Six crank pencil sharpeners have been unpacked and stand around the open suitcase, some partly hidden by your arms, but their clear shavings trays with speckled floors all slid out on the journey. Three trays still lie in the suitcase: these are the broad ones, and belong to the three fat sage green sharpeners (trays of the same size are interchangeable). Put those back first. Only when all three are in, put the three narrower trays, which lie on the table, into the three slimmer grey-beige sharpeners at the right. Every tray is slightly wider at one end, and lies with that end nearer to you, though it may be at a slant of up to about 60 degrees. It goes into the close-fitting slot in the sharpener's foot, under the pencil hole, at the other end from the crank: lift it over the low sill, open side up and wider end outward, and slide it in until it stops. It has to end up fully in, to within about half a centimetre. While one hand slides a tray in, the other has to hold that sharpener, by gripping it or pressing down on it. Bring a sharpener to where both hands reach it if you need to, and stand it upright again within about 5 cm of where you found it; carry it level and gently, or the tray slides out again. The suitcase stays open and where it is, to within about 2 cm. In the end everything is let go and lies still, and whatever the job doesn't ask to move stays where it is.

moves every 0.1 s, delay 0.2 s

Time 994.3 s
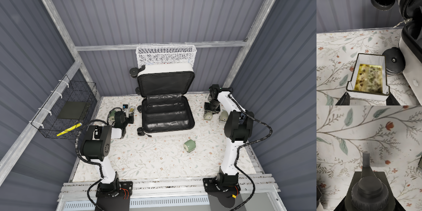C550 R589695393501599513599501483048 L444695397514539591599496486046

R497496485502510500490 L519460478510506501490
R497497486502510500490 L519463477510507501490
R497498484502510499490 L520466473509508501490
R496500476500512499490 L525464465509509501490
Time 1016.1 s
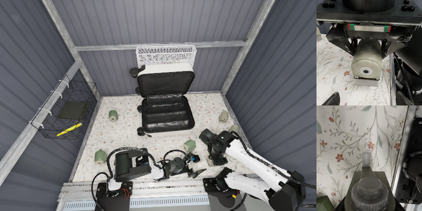C550 R578692311524597503516499401048 L559692305595518524525496403070

L488506501499499504500
L489506502499499504500
L489508502499499505500
L488509502499499505500
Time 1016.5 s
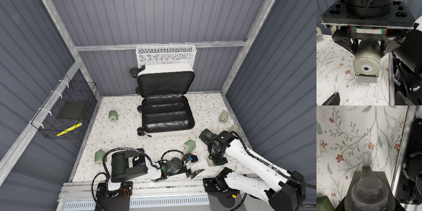C550 R578692311525597503516499401048 L556690305595517524525496403070

L490511502499499505500
L493513503499499506500
L495514503499499506500
L496514503499499505500
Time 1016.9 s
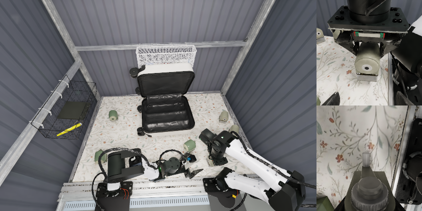C550 R578692311525597503516499401048 L554688304596516524525496403070

L496514503499499505500
L496514503499499505500
L497513502499499505500
L498510501499499504500
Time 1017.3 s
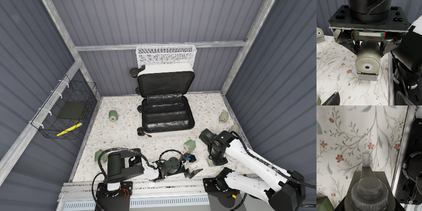C550 R578692311525597503516499401048 L553688305595517525526497403070

L499507501
L499505501
L500503501
L500502500
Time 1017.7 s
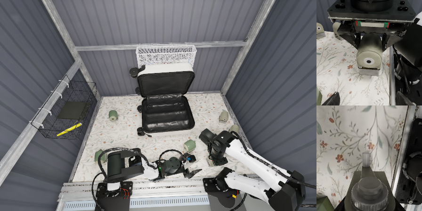C550 R578692311525597503516499401048 L553691305595520525526497403070

hold
R502500502500499502490
R504500503500499503490
R507499513500495506490
R507499522500489508490
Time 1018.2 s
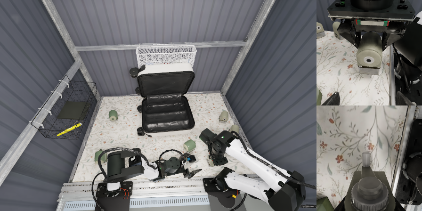C550 R579692311525597503516499401048 L553691305595521525526497403070

R505498535500483508490
R501498544501477508490
R496498536502479507490
R496499539502478507490
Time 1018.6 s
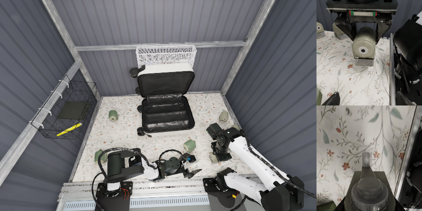C550 R584691317521598502519498402048 L553691305595521525526497403070

R496498542503477507490
R496497537503482506490
R496498540504480505490
R496498542503479505490
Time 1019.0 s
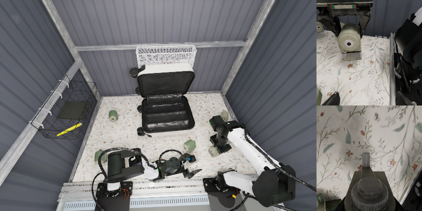C550 R585691327517598502537496407048 L553691305595521525526497403070

R496498537503483505490
R496498541504482505490
R496498544505480505490
R496498537504484504490
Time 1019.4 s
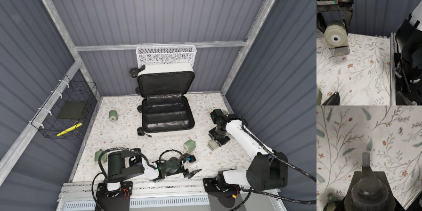C550 R586691337515599503551495414048 L553691305594521525526497404070

R496499541504482504490
R496498543504481504490
R496497537504484504490
R496498540505483504490
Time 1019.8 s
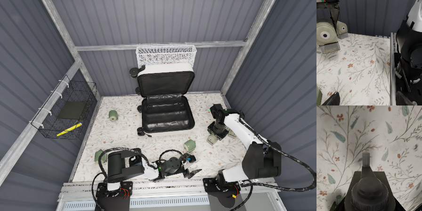C550 R587691347513599504564495424048 L553691305594521525526497404070

R496498543504481504490
R496498537504484504490
R496500540504483503490
R496500541504481503490
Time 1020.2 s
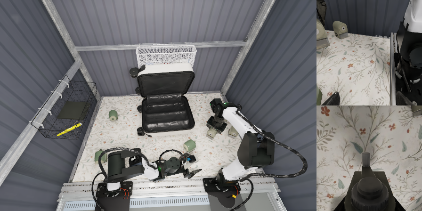C550 R587691358511599506575496434048 L553691305594521525526497404070

R495499537504484504490
R496500540504483504490
R496500542504482504490
R496499538505485503490
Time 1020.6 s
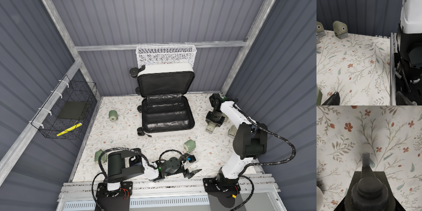C550 R588692368510599507585496447048 L553691305594521525526497404070

R496501539504483503490
R495502540504482503490
R495501538504484504490
R495504540504484504490
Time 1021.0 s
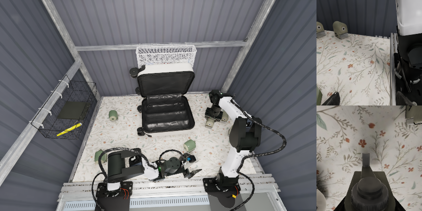C550 R589692379508599509592496460048 L553691305595521525526497404070

R496504541504482504490
R495503538504484504490
R495506539504483504490
R495508538503483503490
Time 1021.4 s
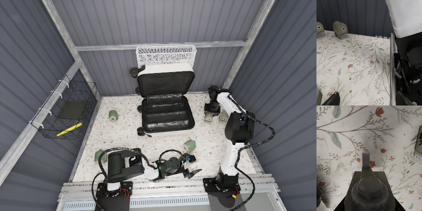C550 R589694391506599511597497474048 L553691305595521525526497404070

R495508537504485503490
R495510533503487504490
R494510526502489504490
R494509525503491504490
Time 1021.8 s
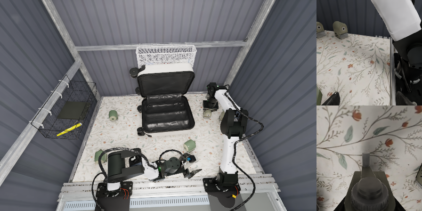C550 R590697401505599513599497486048 L553691305595521525526497404070

R494508521503492504490
R493506518503493504490
R493503515503495504490
R493503513503496504490
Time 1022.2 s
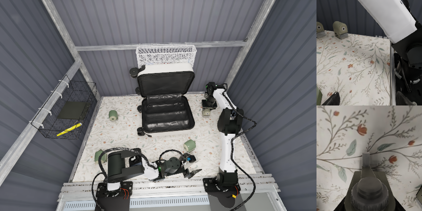C550 R590702408504599513600497496048 L553691305595521525526497404070

R493504512503497504490
R493505512504497505490
R493506513504498505490
R494505514504498505490
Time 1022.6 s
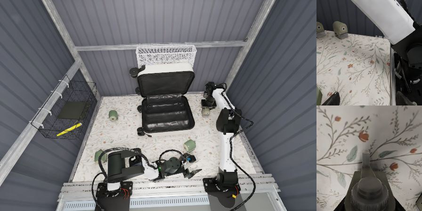C550 R590703410503599512600497499048 L553691305595521525526497404070

R494504514504498504490
R493502512504498504490
R493499509504499504490
R493497509504499504490
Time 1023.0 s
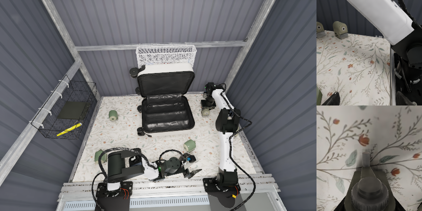C550 R591706411503599512600497500048 L553691305595521525526497404070

R493497509504499504490
R493497509504499504490
R493498508504499504490
R495500507503499503490
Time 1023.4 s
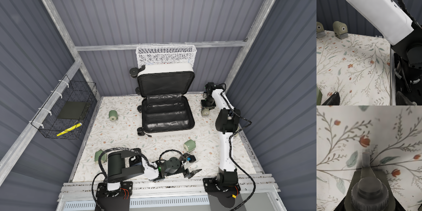C550 R590705412502599513600498500048 L553691305595521525526497404070

R497500505503499502490
R498500503
hold
hold
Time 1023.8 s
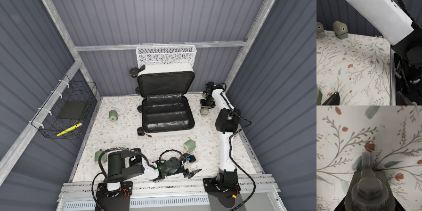C550 R589705414499599516600501501048 L553691305595521525526497404070

R500501497
R500500497
R500497498
R501497499
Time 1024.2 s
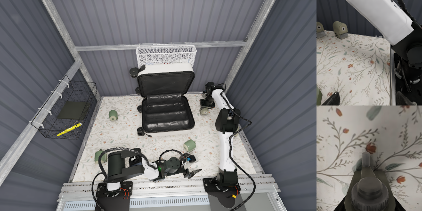C550 R589706414498599516600502501048 L553691305595521525526497404070

R500497499
R500497499
R500497499
R500497499
R500497499
R500497499
R501497499
R501498499
R500498499
R500498499500500499527
R501498499500500499527
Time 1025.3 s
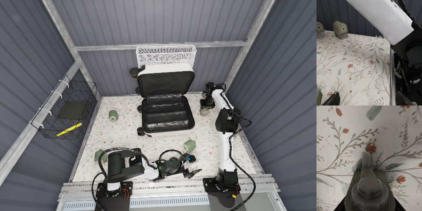C550 R589706414498599516600502501048 L553691305595521525526497404070

R501498499500501499518
R501498500
R500493496
R500488491
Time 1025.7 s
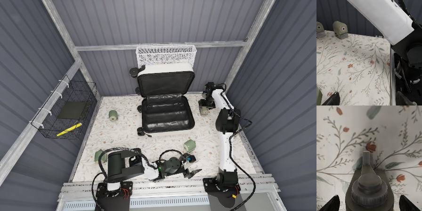C550 R589706413498599516600502501074 L553691305595521525526497404070

R500474482
R500462475
R500455471
R500454469
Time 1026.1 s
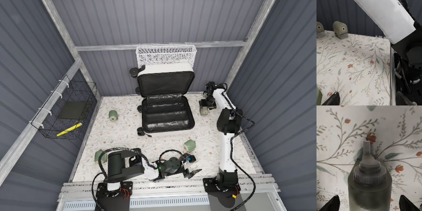C550 R589701409498599515600502501074 L553691305595521525526497404070

R500463471
R500473474
R500489483496500500500
R500501491496500500500
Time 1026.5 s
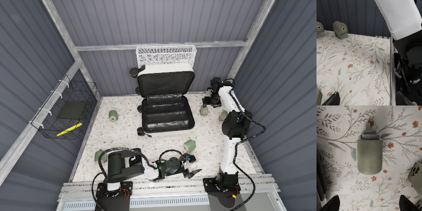C550 R589684400498598519600501501074 L553691305595521525526497404070

R500507497496500500500
R500507500
R500506501
R500506503
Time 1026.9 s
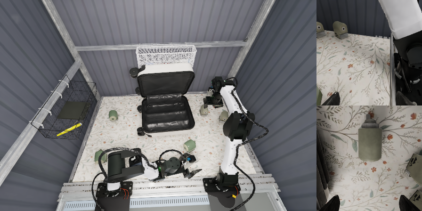C550 R589681397498599517600501501074 L553691305595521525526497404070

R500506503
R500506504
R500507503
R500507502
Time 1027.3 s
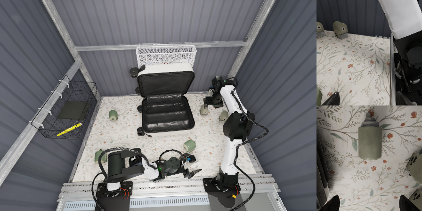C550 R589681396498599516600501501074 L553691305595521525526497404070

R500505501
R500502501
hold
hold
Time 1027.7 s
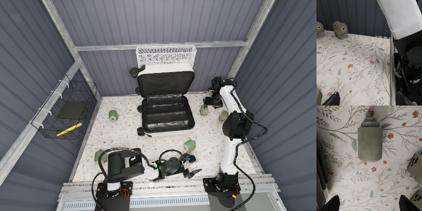C550 R589682397498599515600502501074 L553691305595521525526497404070

hold
hold
hold
hold
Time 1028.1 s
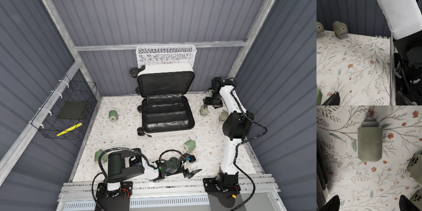C550 R589682397498599515600501501074 L553691305595521525526497404070

hold
hold
hold
hold
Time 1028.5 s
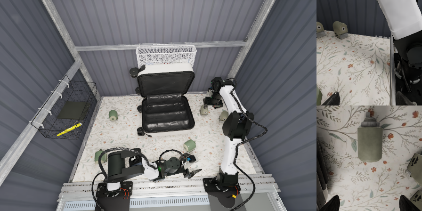C550 R589682397498599515600501501074 L553691305595521525526497404070

hold
hold
hold
hold
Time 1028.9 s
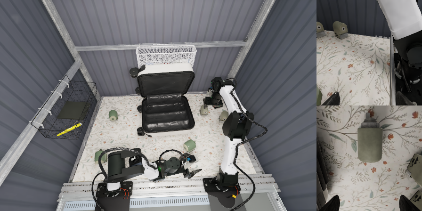C550 R589682397499599515600501501074 L553691305595521525526497404070

done
